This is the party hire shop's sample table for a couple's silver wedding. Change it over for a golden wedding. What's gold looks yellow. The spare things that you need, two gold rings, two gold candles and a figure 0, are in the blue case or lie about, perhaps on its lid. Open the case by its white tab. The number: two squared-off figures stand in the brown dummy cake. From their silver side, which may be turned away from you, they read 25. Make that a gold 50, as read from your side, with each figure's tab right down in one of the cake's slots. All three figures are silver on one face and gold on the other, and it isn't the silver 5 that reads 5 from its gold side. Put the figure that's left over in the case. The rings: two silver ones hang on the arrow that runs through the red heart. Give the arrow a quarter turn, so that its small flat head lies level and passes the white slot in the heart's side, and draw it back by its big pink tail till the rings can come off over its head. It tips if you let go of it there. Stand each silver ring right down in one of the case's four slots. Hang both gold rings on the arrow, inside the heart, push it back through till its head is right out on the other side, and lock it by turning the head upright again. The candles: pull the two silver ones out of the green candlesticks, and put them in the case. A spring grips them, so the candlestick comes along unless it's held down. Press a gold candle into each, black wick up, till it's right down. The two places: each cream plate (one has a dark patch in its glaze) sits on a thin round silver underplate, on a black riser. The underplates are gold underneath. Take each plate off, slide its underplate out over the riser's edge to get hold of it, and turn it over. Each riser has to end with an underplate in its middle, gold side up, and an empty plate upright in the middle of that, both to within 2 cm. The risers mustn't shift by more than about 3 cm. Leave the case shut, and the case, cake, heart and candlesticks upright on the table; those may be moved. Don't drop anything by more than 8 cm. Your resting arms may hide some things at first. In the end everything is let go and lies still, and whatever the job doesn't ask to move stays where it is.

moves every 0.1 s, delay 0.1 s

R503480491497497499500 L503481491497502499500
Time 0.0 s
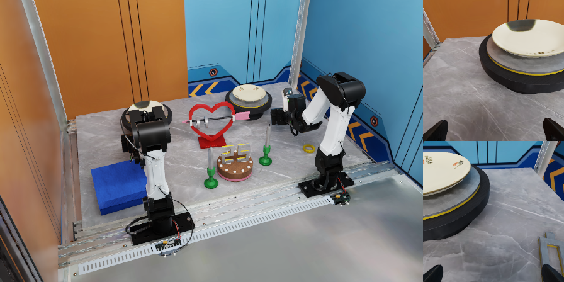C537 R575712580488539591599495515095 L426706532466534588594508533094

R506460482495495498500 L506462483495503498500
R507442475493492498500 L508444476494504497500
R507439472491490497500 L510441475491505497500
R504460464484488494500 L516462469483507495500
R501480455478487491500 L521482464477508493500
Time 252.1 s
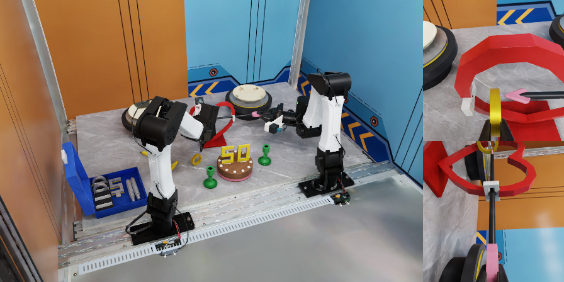C537 R546702561406504534498400507010 L486700544486544589599501516009

L533494515
L542495512
L539498509500497499492
L522499506500495499492
L515500505499494500492
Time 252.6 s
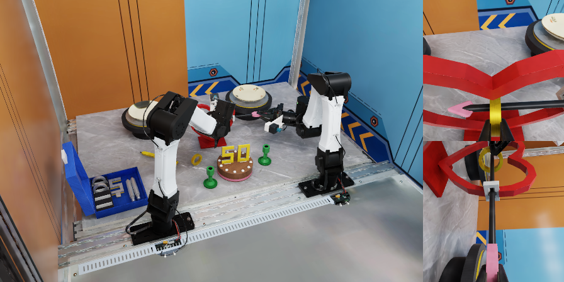C537 R546702561406504534498400507010 L503699548490542590599499511009

L511500505499494500492
L514499506500495500492
L514500505500496500492
L510501504499496501492
L505502504499496501492
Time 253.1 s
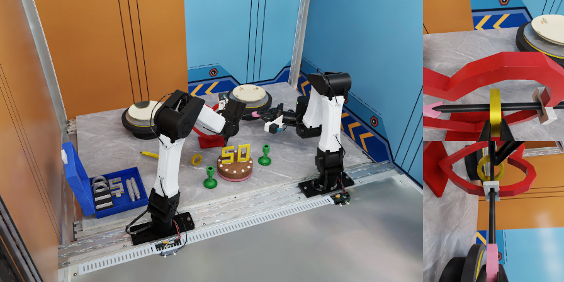C537 R546702561406504534498400507010 L509699550488542590599499514009

L503503503499496500492
L503505503499497500492
L504506503499497500492
L505506503
L503503503500497500492
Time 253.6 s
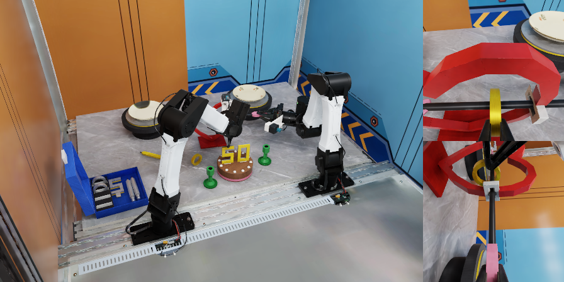C537 R546702561406504534498400507010 L511702550487543589599500514009

L501501503500497500492
L500500503
L500499503
L500500503
L500500503
L500500503
L499500503
L499500502
L499500502
L499500502
L499500502
L499500502
L499500502
hold
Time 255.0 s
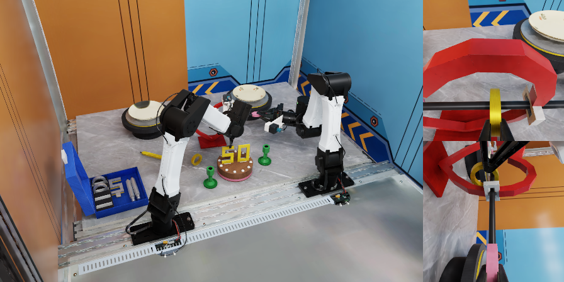C537 R546702561406504534498400507010 L512702551486543589599499516009

hold
hold
hold
hold
L499500500501499501518
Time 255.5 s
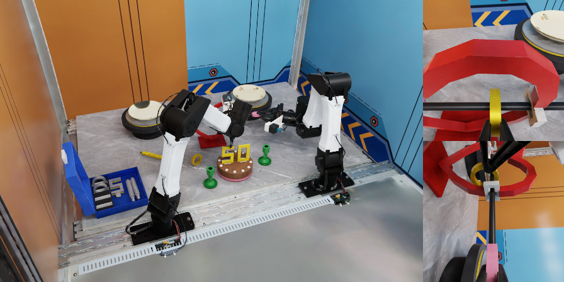C537 R546702561406504534498400507010 L511702551485543589599500517009

L499500500501499501518
L499500500501499500514
hold
L503493486501503499500
L506486471501506499500
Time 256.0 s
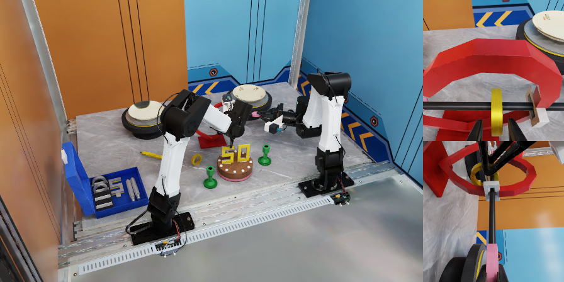C537 R546702561406504534498400507010 L511702550484542589598500518026

L492490471498513501500
L475490479495517502500
L462495489493521503500
L460500492491524505500
L468503485489529506500
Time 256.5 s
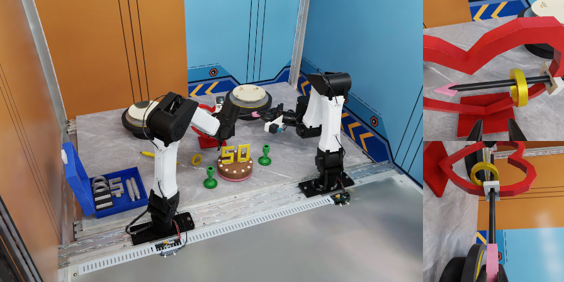C537 R546702561406504534498400507010 L500702543494549587600505504026

L475503479489532506500
L477506469487534507505
L478509461486536508505
L481513453484537509506
L484516446483539509500
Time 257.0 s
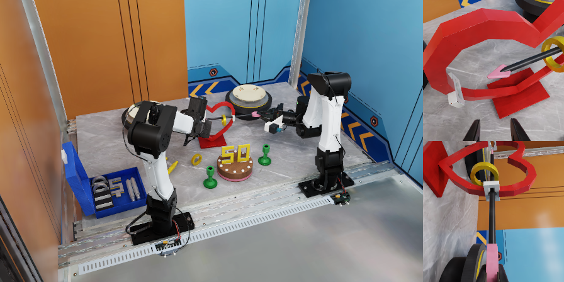C537 R546702561406504534498400507010 L484701537514562577596511474032

L490521441483539509500
L493525438482538508500
L500525443484534506500
L504523450487529504500
L507517460491523502500
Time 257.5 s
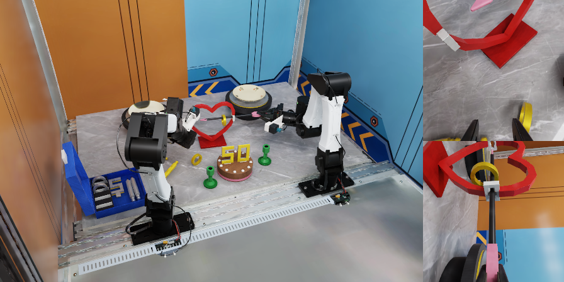C537 R546702561406504534498400507010 L477708521528578556580513441034

L507512468494518500500
L507506478497513498500
L506502484499509497500
L506501487500507497500
L506500489500505497500
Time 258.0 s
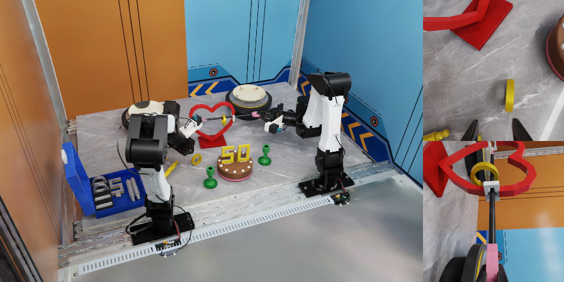C537 R546702561406504534498400507010 L477710516532581548572512432034

L506500490500505497500
L506500490500504497500
L506500490500504496500
L506500491500504496500
L506500491500504496500
L506500491500504496500
L506500491500504496500
L506500491500504496500
L505499492500504497500
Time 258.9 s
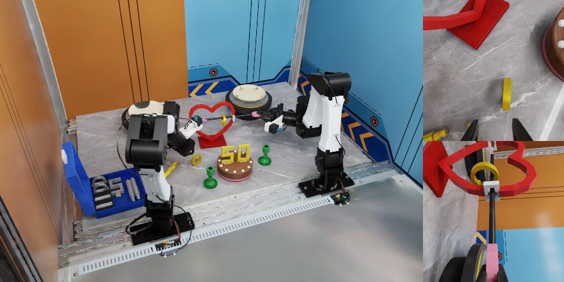C537 R546702561406504534498400507010 L478711514534581547571511430034

L503499495500503498500
L502499498
hold
hold
hold
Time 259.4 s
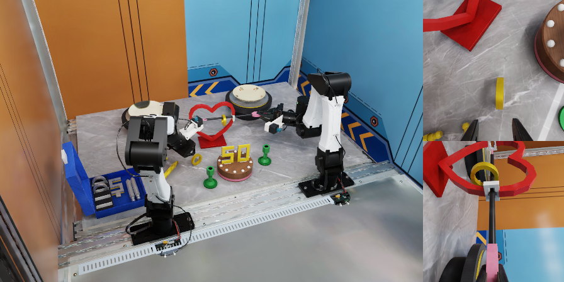C537 R546702561406504534498400507010 L479712513537581545569508428034

hold
L504509502497501500500
L508518506493502500500
L511525509490503500500
L512524513491504501500
L511513515496503500500
L510506515499503500500
L507500512
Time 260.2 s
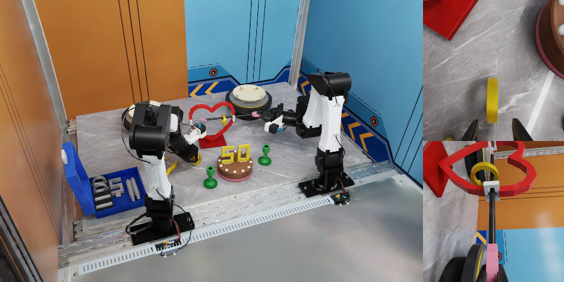C537 R546702561406504534498400507010 L481721514537587533567499426034

L506498510
L504497509
L504497508
L504497508
L504497508
L504497508
L504497508
L503498506
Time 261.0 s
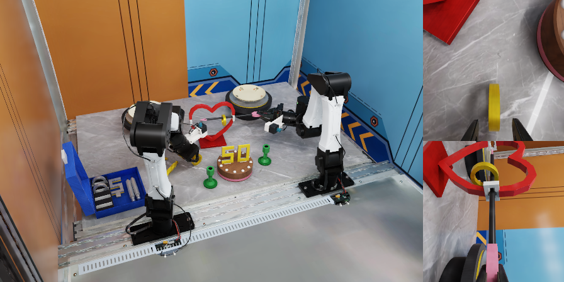C537 R546702561406504534498400507010 L482721516537587533566500425034

L502499504
hold
hold
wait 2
L501500500500500500466
L500500500500500500466
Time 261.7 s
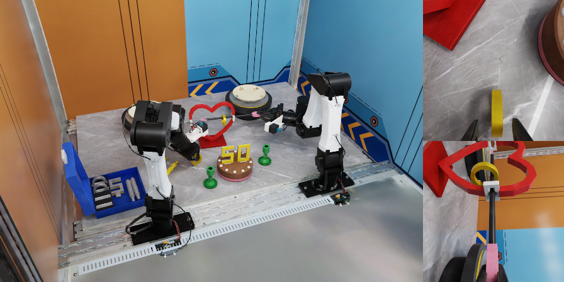C537 R546702561406504534498400507010 L483721517537586534566500425011

L500500500500499500488
L500500500500499500492
L500500500500499500492
L499500500500499500492
L499486500
L499473500
L500469505504491503492
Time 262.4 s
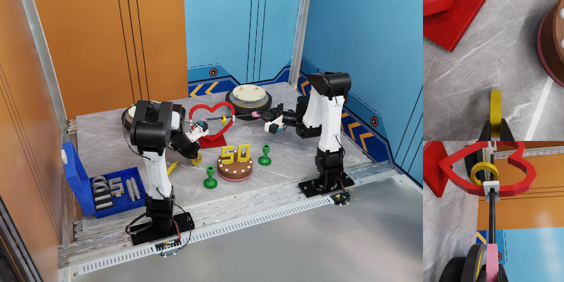C537 R546702561406504534498400507010 L483718518538586533566500425009

L501471508508484506492
L501479508510476506492
L496484514512470506492
L491486518515466503492
L489486520518464501492
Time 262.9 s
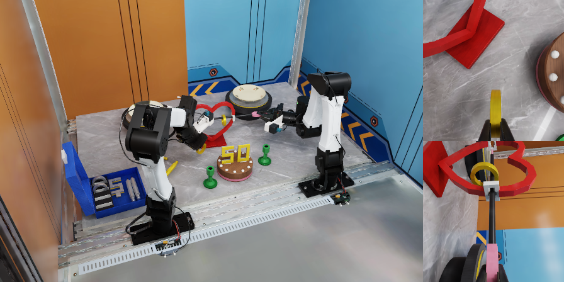C537 R546702561406504534498400507010 L488709521526583550578513438009

L489483522521464497492
L489479524524464493492
L489476526526463489492
L489473526528463486492
L490472525528465484492
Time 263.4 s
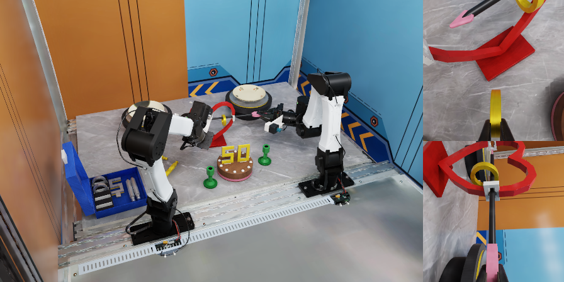C537 R546702561406504534498400507010 L489706527509568573594517472009

L490474523527468483492
L489479519523473485492
L488484515519477487492
L487486511515482490492
L488488508512485492492
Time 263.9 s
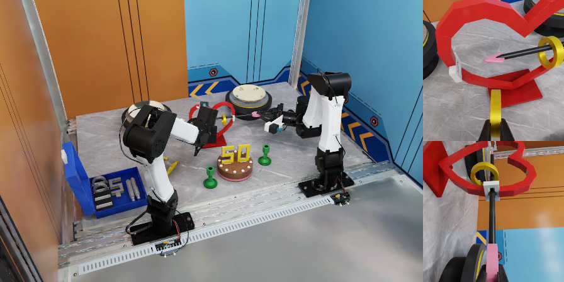C537 R546702561406504534498400507010 L489700533499549587600504499009

L489492504508489495492
L490496501505491497492
L490500499503493498492
L490501499502493499492
L490501499502494500492
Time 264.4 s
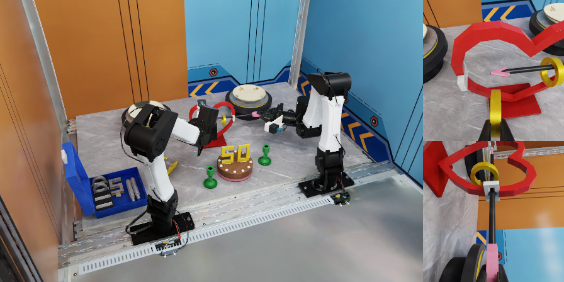C537 R546702561406504534498400507010 L489698534497545589600499504009

L490501498502494500492
L490501498502495500492
L491501498502495500492
L491501498502495500492
L491501498502495500492
L491501498502495500492
L491502498502495500492
L492501499502495500492
L494499500501497500492
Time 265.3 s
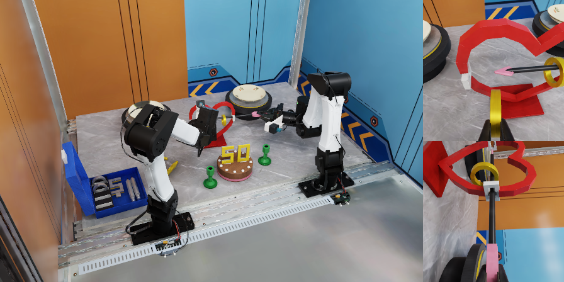C537 R546702561406504534498400507010 L487698533494544590600499507009

L496498500
L497499500
L497499499
L497499500
L497499500
L497499500
L497499500
L497499499
L498499499
L498499499
L498499499
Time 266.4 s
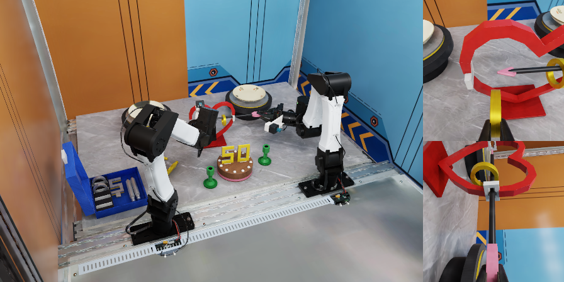C537 R546702561406504534498400507010 L487698533493544590600499508009

L498499499
L496499507501497501492
L494498515501495501492
L493498529501494501492
L492494542502492500492
L493491536503494499492
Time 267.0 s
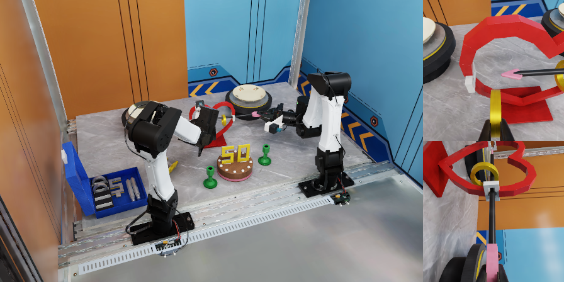C537 R546702561406504534498400507010 L485700539488545589599501513009

L500490526503496499492
L506492517503498499492
L521493516
L532495514
L530496510
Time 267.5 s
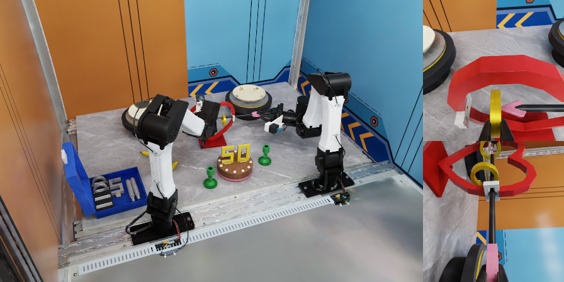C537 R546702561406504534498400507010 L490699547486543589599500516009

L525497507
L518500506499497501492
L516500506499497501492
L516501505499497501492
L512502503
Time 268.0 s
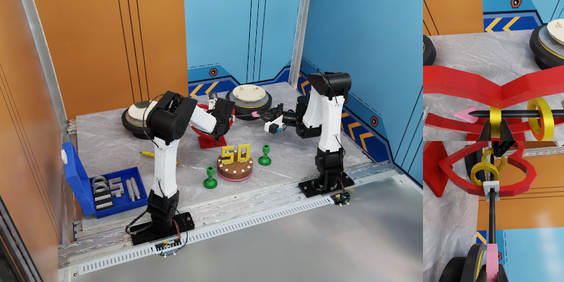C537 R546702561406504534498400507010 L500698549486541590599498516009

L508504503
L506506503
L506506503
L507506503
L507505503
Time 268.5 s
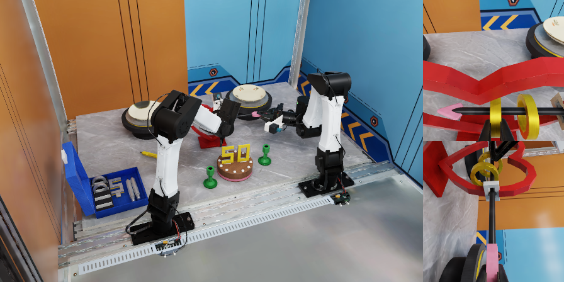C537 R546702561406504534498400507010 L503699550485542590599499517009

L506505503
L504503503
L503500503
L502499503
L502498503
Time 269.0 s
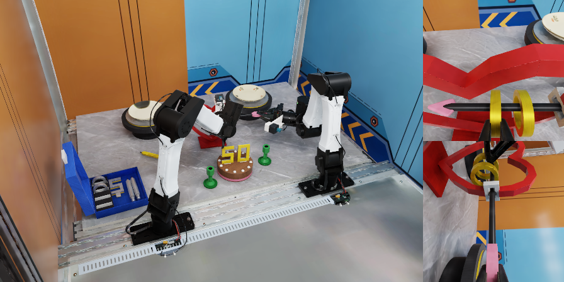C537 R546702561406504534498400507010 L504701550485542589599499517009

L501499503
L502499503
L502499503
L501499503
L501499503
L501500503
L501500503
L501500503
L502500503
L502500503
L501500502
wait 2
L500500501499500501518
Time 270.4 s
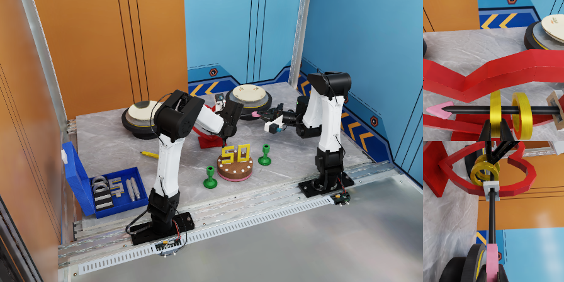C537 R546702561406504534498400507010 L504701550485542590598499517009

L500500501499499501518
L500501500499500501514
L500502500
L503497486500502501500
L506491473500505500500
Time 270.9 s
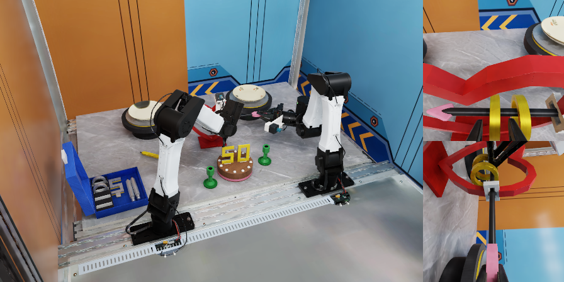C537 R546702561406504534498400507010 L505700549485542590599499517026

L489486470503505500500
L469478476507503500500
R494500499 L450475487509501500515
R489500498 L443476494510502500515
R486500499499500500492 L451478496508503500510
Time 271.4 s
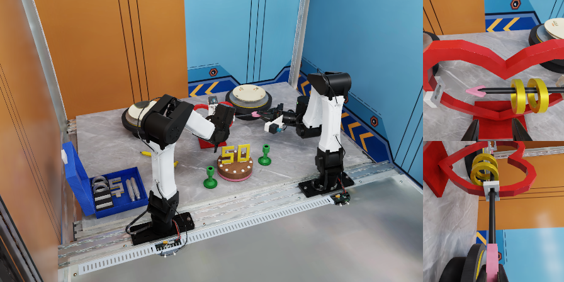C537 R545702560406504534498400507010 L492696541485537592599499517040

R485500499 L461479496506505501500
R488500501 L478482498505506501500
R491500502 L486488498503507501500
R494500502 L495494498501506501500
R496500502 L499497497501506501500
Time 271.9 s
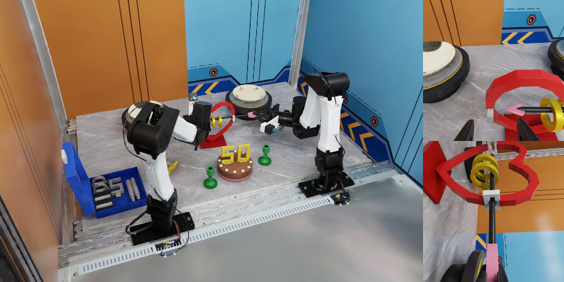C537 R541702560406504534498400507010 L479691541485533593599498516043

R497500502 L502497497501505501500
R497500502 L501497497501504501500
R497500502 L501496498501503500500
R497500502 L500496498501503500500
R498500502 L500496498
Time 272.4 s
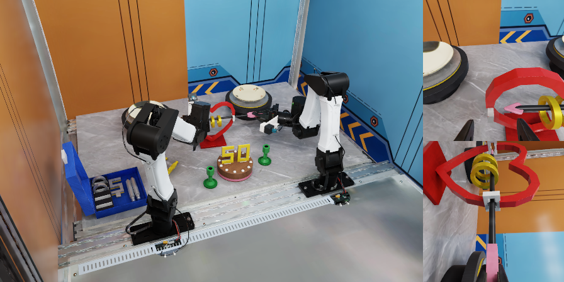C537 R541702560406504534498400507010 L480691540487533594599498514043

R498500502 L500496498
R498500502 L500495498
R498500502 L500495498
R498500502 L499497498
R499501502 L499498498
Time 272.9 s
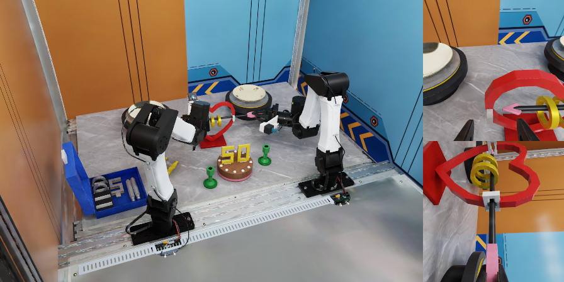C537 R540702560406504534498400507010 L480690541488532594599497514043

L499499498
L500499498
L500499498
L500499498
L500499497
L500499497
L499499498
L500499498
L500499498
L500499498
L500499498
L500499498
L500498498
L498502507500500501500
L495505517499499501500
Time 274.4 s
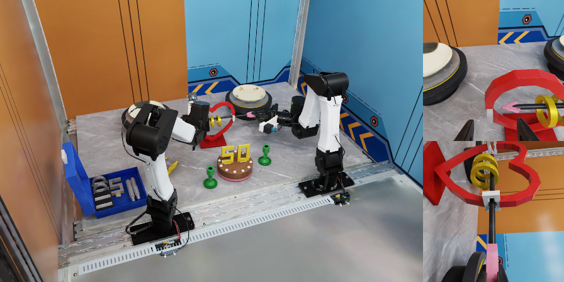C537 R540702560406504534498400508010 L480691540488532594599498513043

R497500499 L493509528498497502500
R494500498 L495510537497497502500
R491500497 L499504528499499501479
R490500497 L501499516501500500479
R487499497 L502497506501501500489
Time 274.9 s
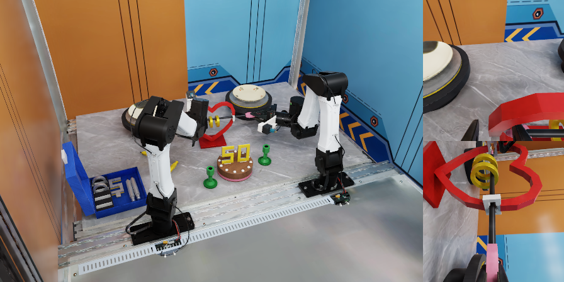C537 R538702559406504534498400508010 L477695549483536592598500518022

R484499497 L502497505
R480499496500500501492 L502498504
R478500496 L502498504
R479499497 L502498504
R481499496 L502498504
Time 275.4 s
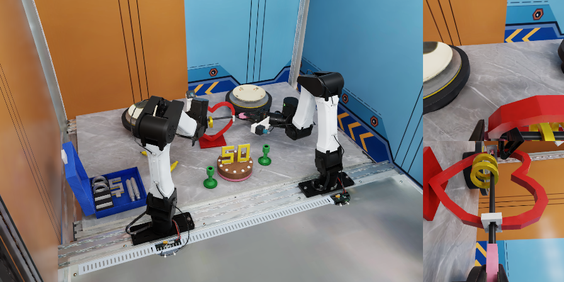C537 R530702558406504533498400507010 L477695549483536592598500518022

R486499497 L502498504
R490499498 L502498504
R495500500 L501498504
R498499500 L501499503
R498499499
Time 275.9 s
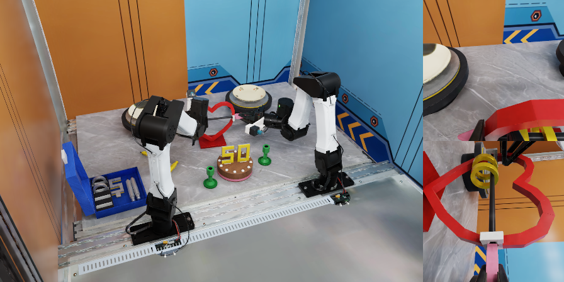C537 R527702557406504534498400507010 L478694550484535592599500517022

R498499499
R498499499
R498499499
R498499499
R498500499
hold
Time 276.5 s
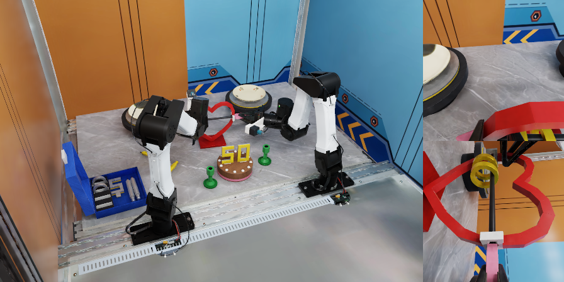C537 R526702557406504534499400507010 L478694551484535592599500517022

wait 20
R501508499493500497492
R503516498486499494492
R504518497479499492492
R505519495474499491492
R506519494471499490492 L500500500500500500514
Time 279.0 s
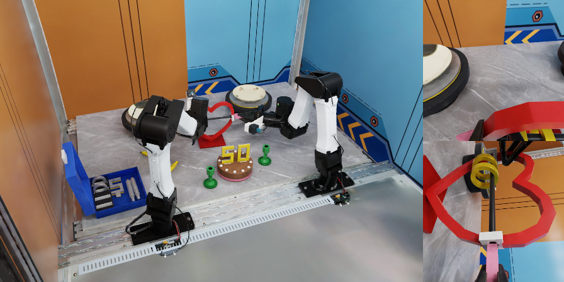C537 R526703558406509533497402518010 L477694551483535592598500518022

R506518493470499490492 L500500500500500500514
R506518492468499490492 L502496488501502500507
R507517492469499491492 L504493477502503499500
R508517492475499492492 L502493477502503499500
R508516491475499493492 L502490475503503499500
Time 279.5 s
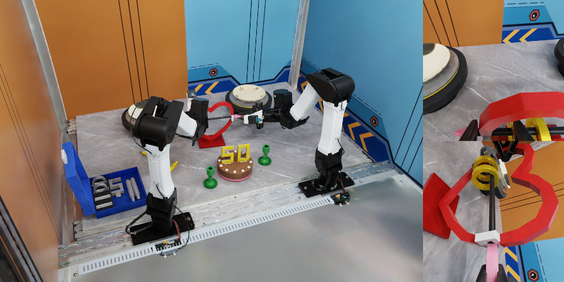C537 R526703557407523528491411544010 L479693547487534593599499514036

R508515490474499493492 L501491477502502499500
R508515490478499493492 L499496480
R509514490476499493492 L499497483
R509513489474499493492 L497501485500500500500
R509512489471499492492 L497505485
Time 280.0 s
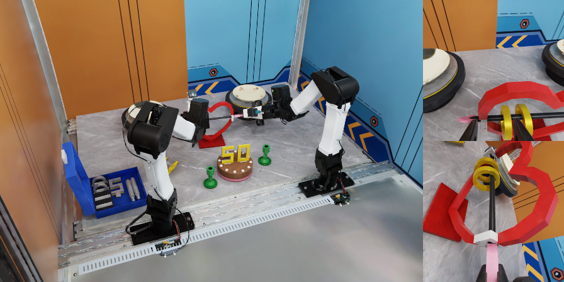C537 R526703557408532522488423562010 L480689543490531595599497511036

R509512488470499492492 L496504486
R509511487469500492492 L496502489
R510510487469500492492 L494503490
R510509487469500492492 L494504491
R510508487469499493492 L493505491
